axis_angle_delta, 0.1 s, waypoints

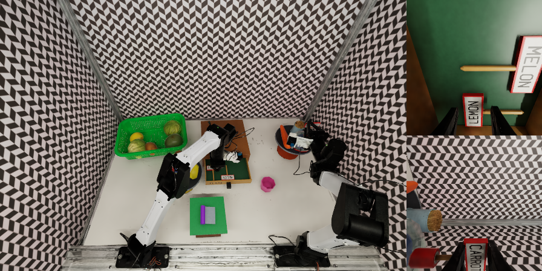R 449 -394 256, 100 2 1, -1 1 100, 25. L 372 4 74, 2 -1 -100, -100 -2 -2, 37. Camera -111 55 892, 63 1 -77, 0 -100 -2

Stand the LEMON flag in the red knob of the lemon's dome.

right position: 0.0 0.0 0.0; rotation: 0.97 0.24 0.01 0.8; gripper: 0.0
left position: 0.2 0.1 -0.8; rotation: 0.27 -0.93 0.26 1.4; gripper: 3.8
